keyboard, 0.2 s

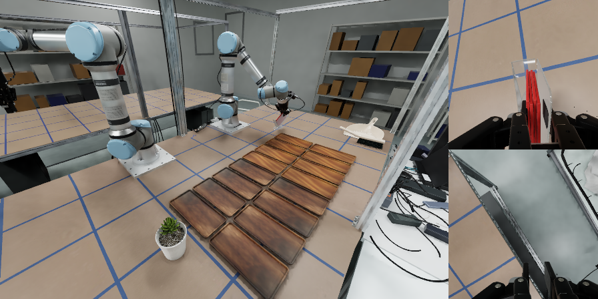R -967 243 790, -1 100 -1, -27 1 96, 22. L 462 454 1351, 30 80 53, 63 26 -74, 21. Camera 592, 0 50 87, 100 0 0

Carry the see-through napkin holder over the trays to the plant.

L> r12 x21
